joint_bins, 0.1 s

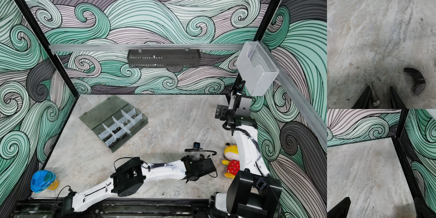R joints -14 78 66 -27 -3 -2, 400 -400 245, 76 -15 -64, -20 -98 0, 92. L joints -74 154 129 -41 -39 -54, 254 -234 14, 68 -15 -72, -22 -97 -1, 28. Camera -109 -85 866, 64 1 -76, 1 -100 -1

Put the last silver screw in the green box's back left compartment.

128 128 128 128 128 128 255 128 128 128 128 128 129 0
